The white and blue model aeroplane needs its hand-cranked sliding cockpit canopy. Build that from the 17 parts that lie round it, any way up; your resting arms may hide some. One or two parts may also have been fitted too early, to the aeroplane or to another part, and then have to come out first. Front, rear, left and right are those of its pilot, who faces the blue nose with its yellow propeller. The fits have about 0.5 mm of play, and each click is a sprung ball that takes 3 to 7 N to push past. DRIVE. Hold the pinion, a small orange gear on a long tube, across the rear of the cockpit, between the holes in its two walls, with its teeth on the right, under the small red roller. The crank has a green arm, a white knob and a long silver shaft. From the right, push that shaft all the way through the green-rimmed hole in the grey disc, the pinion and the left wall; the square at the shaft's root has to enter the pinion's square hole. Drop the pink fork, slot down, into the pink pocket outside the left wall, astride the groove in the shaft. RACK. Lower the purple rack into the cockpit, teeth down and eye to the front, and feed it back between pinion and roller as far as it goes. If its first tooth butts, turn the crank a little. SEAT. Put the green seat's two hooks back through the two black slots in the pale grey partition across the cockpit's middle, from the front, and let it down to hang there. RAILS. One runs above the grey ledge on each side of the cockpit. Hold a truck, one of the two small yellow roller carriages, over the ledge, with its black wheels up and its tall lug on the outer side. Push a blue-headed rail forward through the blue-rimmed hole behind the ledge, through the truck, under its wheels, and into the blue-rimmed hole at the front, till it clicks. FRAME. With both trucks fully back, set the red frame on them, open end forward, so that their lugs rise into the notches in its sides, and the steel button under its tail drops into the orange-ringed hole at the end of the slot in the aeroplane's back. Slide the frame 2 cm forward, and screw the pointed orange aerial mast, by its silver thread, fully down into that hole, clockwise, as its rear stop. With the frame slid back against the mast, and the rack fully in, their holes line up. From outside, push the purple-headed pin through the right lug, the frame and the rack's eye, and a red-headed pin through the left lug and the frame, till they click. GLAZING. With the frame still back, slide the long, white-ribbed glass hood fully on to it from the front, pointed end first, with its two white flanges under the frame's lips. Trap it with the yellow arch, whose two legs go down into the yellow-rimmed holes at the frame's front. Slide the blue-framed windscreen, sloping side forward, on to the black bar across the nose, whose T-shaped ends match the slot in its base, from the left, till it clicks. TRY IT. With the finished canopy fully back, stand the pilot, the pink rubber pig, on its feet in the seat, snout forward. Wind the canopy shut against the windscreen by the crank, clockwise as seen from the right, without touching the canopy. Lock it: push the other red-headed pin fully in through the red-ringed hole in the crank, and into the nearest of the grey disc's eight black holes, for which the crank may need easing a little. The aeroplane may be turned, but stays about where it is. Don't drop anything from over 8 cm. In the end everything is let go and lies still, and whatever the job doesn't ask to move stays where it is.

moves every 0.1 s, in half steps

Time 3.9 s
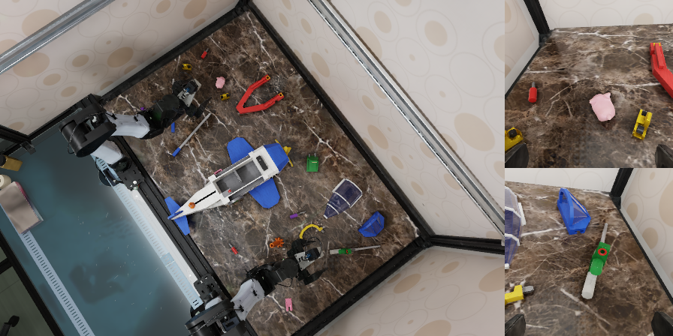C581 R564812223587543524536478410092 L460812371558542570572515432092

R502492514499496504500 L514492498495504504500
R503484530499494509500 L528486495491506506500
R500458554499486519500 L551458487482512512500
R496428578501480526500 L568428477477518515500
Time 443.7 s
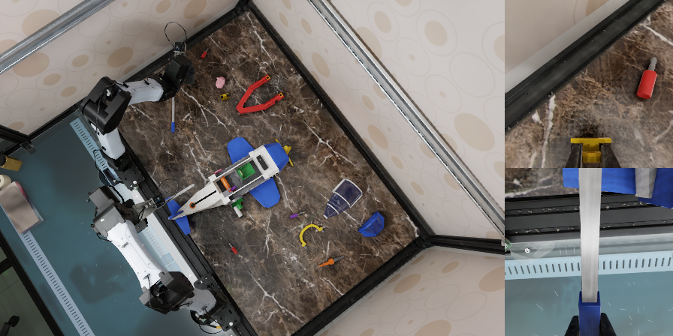C581 R413800255500600501553500415013 L443827402510572569599500486014

R501570498 L506428495498506503490
R513570507 L530392479490530510490
R520558520 L553368467482552519490
R520538527505500503500 L559360439475572524490
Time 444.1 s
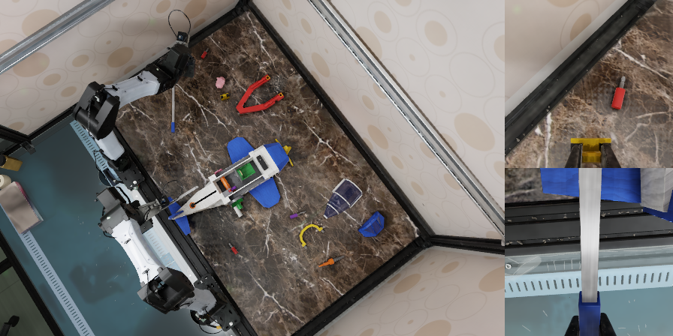C581 R416810254502600499552498415013 L448810403516573566596503473014

R521526525505500503500 L550370410469580529490
R513516517 L530390376465584532490
R511514508 L515398358462584532490
R508510503 L495404346466582527490
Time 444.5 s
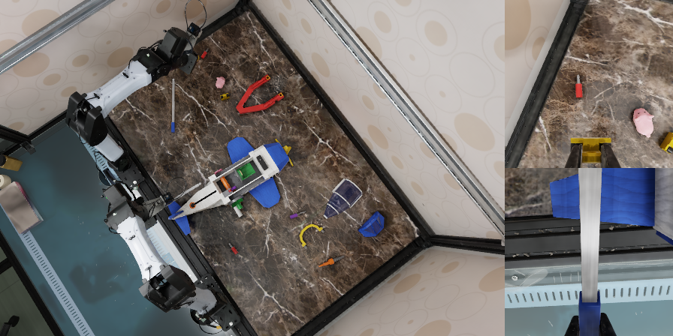C581 R417812257500600500553500415013 L456789393530582549579508439014

R509510501 L479406337468578521490
R507508500 L467418323470582515490
R508508499 L462426316469584512490
R508508499 L464450307464590509490
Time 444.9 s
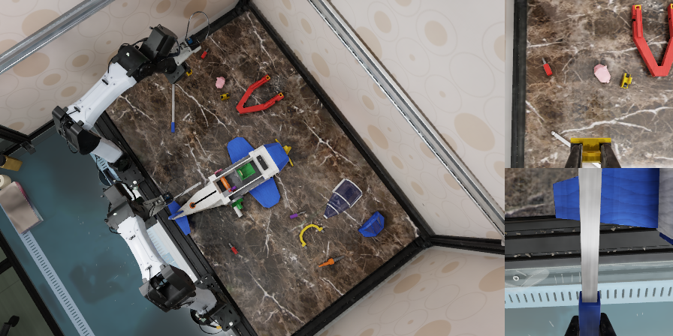C581 R417812258500600501553501415013 L453774373539588527551504414014

R508508499 L467468302461596506490
R508508499 L471504304458598504490
R508506499 L475528308456600503490
R508508499 L478556314454598499490
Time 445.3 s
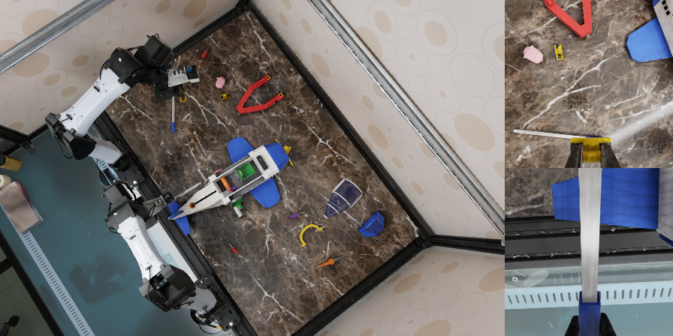C581 R417812257500600500553500415013 L451775350541591493508489401014

R508504499 L477578319450596498490
R506504499 L468582325447588489490
R506504499 L463576328445582480490
R506502499 L460558343447570474490
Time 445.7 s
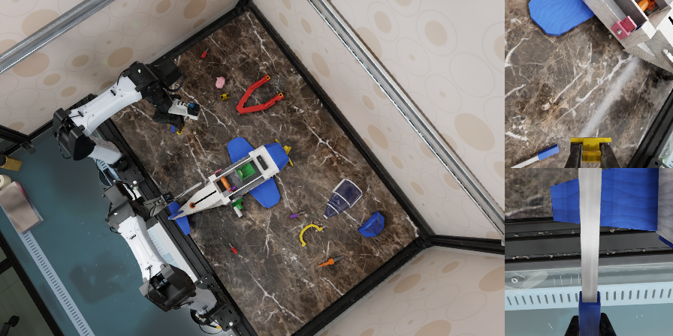C581 R418812258500600500553500415013 L447791327530585456468466412014

R506502499 L461538359453558469490
R506502499 L470514387462542468490
R506502499 L476502409469532471490
R506502499 L487488439478520479490
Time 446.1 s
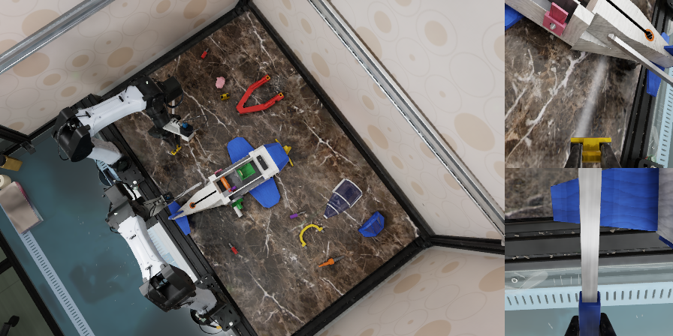C581 R418812258500600500553500415013 L442798314527573438446458427014

R506502499 L493482455483510486490
R504502498 L493480465486504492490
L489484467486502495490
L488484469487502498490
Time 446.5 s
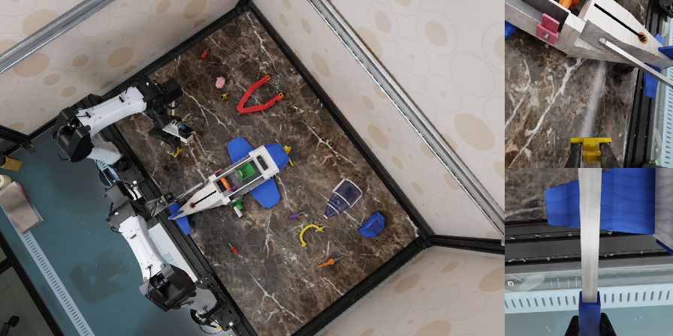C581 R418813257501600500553500415013 L443798313529572436442460429014

L486486468486502500490
L488484469486502500490
L488486469487500501490
L488486469487500501490
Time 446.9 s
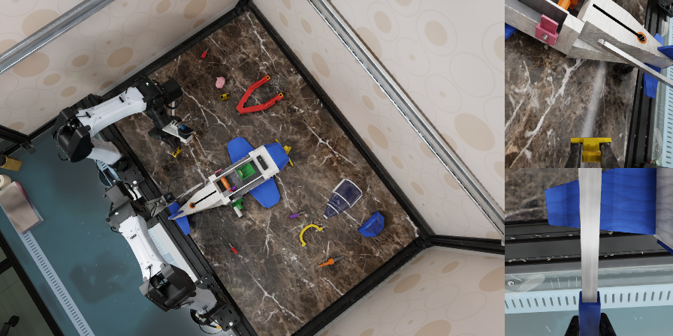C581 R418813257500600500553500415013 L443798313529571436441460429014

R500496500 L487486471486500502490
R500496500 L485486470486500502490
R500496500 L486486468486500502490
R500496500 L486486468486500502490
R500494500 L485486470486500502490
R500494500 L485486470486500502490
R499494502 L486486468486500502490
R499494502 L486486468486500502490
R499494502 L485486470486500502490
R500494500 L485486470486500502490
R499494502 L485486470486500502490
R499494502 L486486468486500502490
R499494502 L486486468486500502490
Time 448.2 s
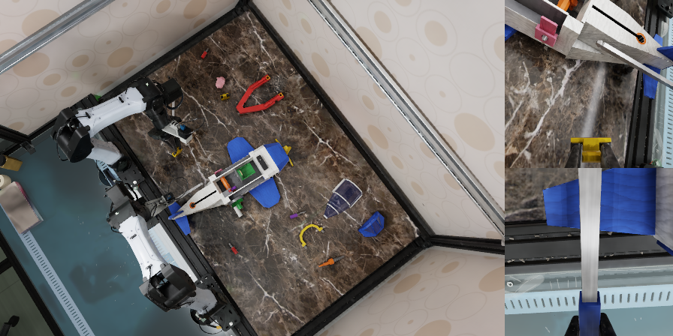C581 R418814257501600500553499415013 L443797312529571436441460430014

R499494502 L488486472486500502490
R500494500 L487488476488500503490
R499494502 L487488476488500503490
R499494502 L486488475489500505490
R500494500 L486490475489500505490
R500494500 L486490478489500505490
R500494500 L486490478489500505490
R500494500 L486490478489500505490
R499494502 L486490478489500505490
